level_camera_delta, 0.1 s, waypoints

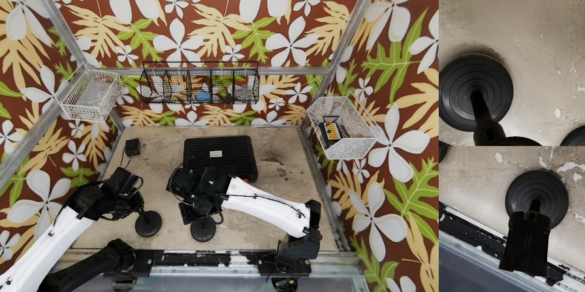R -79 630 214, -22 97 8, 90 17 40, 74. L -315 688 264, 3 95 31, 84 -19 50, 34. Camera 889, -1 79 62, 100 2 0

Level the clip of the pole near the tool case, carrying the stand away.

R500500500499500500501 L502493512505507495493
